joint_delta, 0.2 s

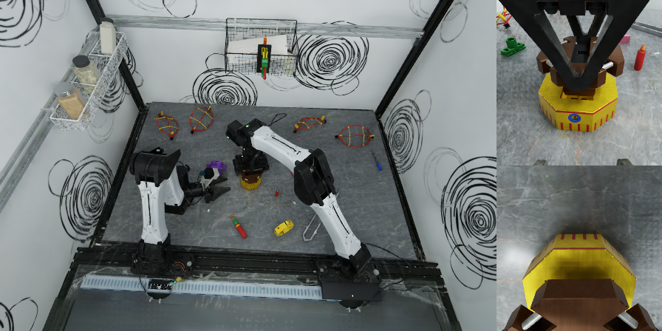R joints 44 140 127 -78 0 30, 335 27 66, -1 -1 -100, 25 -97 0, 77. L joints -6 127 22 81 62 20, 299 122 37, 35 -92 -18, -93 -36 1, 43. Camera -197 24 930, 55 1 -84, 4 -100 1

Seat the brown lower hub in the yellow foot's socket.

R500501497510498501459 L500500500500500500501
